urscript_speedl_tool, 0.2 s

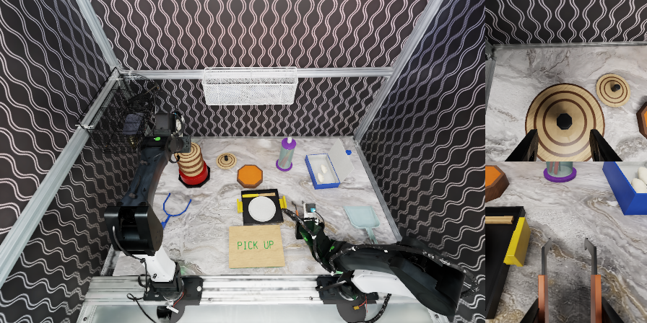R 238 841 373, -6 50 86, 100 1 6, 45. L -246 628 596, 1 71 71, 100 0 -1, 46. Camera 879, -1 78 62, 100 1 0

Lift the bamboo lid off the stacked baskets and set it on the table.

speedl(in_tool([0.169, 0.037, -0.046, 0.04, -0.10, 0.06]), a=5) # right
rq_move(133) # right
speedl(in_tool([0.000, 0.000, 0.000, 0.00, 0.00, 0.00]), a=5) # left
rq_move(132) # left
